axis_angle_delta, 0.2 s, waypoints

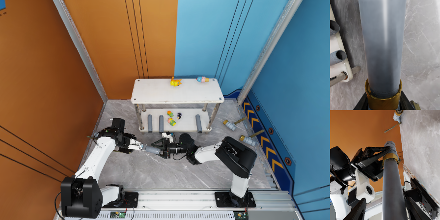R 221 120 160, 3 100 -8, -20 -8 -98, 61. L 254 236 131, 26 -34 -90, -90 26 -36, 40. Camera -124 53 893, 65 1 -76, 0 -100 -1

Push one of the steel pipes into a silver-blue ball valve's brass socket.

right position: -0.1 -0.4 -0.4; rotation: -0.29 0.05 -0.96 10.3; gripper: 6.2
left position: 0.4 0.3 0.2; rotation: 0.81 -0.34 0.47 1.3; gripper: 0.0
